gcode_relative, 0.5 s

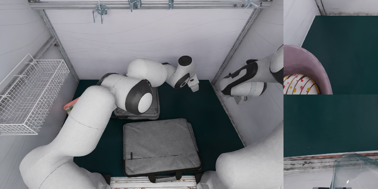R 484 -538 144, 14 -19 -97, 99 -1 15, 5. L 601 -290 150, 33 -41 -85, -93 -27 -24, 5. Camera -60 59 792, 65 -1 -76, -1 -100 0

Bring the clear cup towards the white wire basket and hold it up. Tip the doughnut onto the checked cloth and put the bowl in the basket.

T1 G91 G1 X0.0 Y-0.1 Z-1.4 A0.1 B-0.2 C0.0 S0.0
T2 G91 G1 X-0.3 Y-0.4 Z-2.5 A0.0 B-0.1 C0.2 S0.0
